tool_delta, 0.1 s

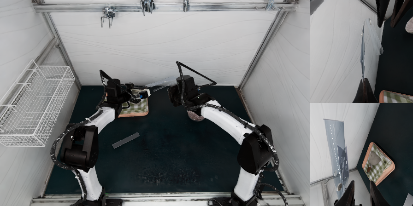R 78 632 604, -38 52 76, 23 85 -47, 25. L -51 625 628, 77 14 62, 23 85 -47, 1. Camera 886, 0 77 64, 100 0 0

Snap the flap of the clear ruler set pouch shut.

R498487495502501499501 L500500500500500500499
